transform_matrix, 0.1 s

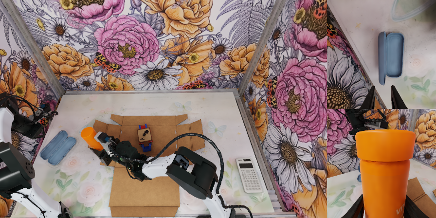R 282 209 180, 48 87 -8, 88 -48 0, 53. L 344 474 173, 23 -4 -97, -44 -90 -7, 22. Camera -119 -69 897, 63 -1 -77, -2 -100 0
right matrix: 0.038 0.877 0.479 0.282 0.067 -0.481 0.874 0.209 0.997 -0.001 -0.077 0.180; gripper: 0.053
left matrix: 0.867 -0.440 0.234 0.344 -0.444 -0.895 -0.040 0.474 0.227 -0.070 -0.971 0.173; gripper: 0.022

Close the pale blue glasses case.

right matrix: 0.123 0.844 0.522 0.302 0.164 -0.536 0.828 0.176 0.979 -0.017 -0.204 0.177; gripper: 0.012
left matrix: 0.864 -0.422 0.274 0.367 -0.438 -0.899 -0.004 0.498 0.248 -0.117 -0.962 0.154; gripper: 0.008
